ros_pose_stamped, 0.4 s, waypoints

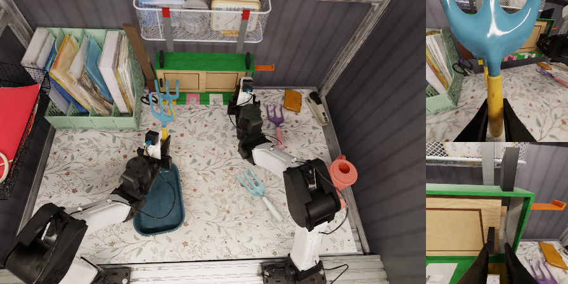R 574 -160 225, 100 -3 -3, -3 -100 2, 23. L 407 104 176, 94 -31 -14, -31 -95 0, 23. Camera 12 -1 908, 46 -7 -89, -4 -100 5
right_pose: {position: {x: 0.5738, y: -0.1599, z: 0.2249}, orientation: {x: 0.718, y: -0.002, z: 0.696, w: 0.018}}
right_gripper: {position: 0.0231}
left_pose: {position: {x: 0.4073, y: 0.1036, z: 0.1763}, orientation: {x: 0.745, y: -0.119, z: 0.648, w: 0.106}}
left_gripper: {position: 0.0233}

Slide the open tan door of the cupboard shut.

right_pose: {position: {x: 0.5660, y: -0.1810, z: 0.2445}, orientation: {x: 0.704, y: -0.004, z: 0.710, w: 0.007}}
right_gripper: {position: 0.0220}
left_gripper: {position: 0.0000}
